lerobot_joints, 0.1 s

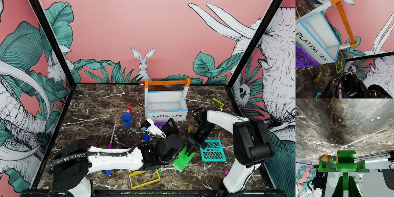R joints 14 102 63 -75 -32 49, 189 -163 89, -46 44 -77, -68 -73 -2, 7. L joints -72 93 59 12 -58 -89, 260 -57 246, 95 -23 -22, 12 -37 92, 37. Camera -136 48 887, 64 -1 -76, 0 -100 1
{"right_j1.pos": 13.7, "right_j2.pos": 101.9, "right_j3.pos": 63.5, "right_j4.pos": -74.9, "right_j5.pos": -32.2, "right_j6.pos": 49.0, "right_grip.pos": 7, "left_j1.pos": -72.4, "left_j2.pos": 92.8, "left_j3.pos": 58.9, "left_j4.pos": 12.3, "left_j5.pos": -57.7, "left_j6.pos": -89.0, "left_grip.pos": 40}

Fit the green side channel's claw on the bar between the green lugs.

{"right_j1.pos": 12.5, "right_j2.pos": 101.7, "right_j3.pos": 68.7, "right_j4.pos": -73.4, "right_j5.pos": -40.7, "right_j6.pos": 62.2, "right_grip.pos": 0, "left_j1.pos": -72.5, "left_j2.pos": 92.9, "left_j3.pos": 58.9, "left_j4.pos": 12.3, "left_j5.pos": -57.7, "left_j6.pos": -89.0, "left_grip.pos": 41}
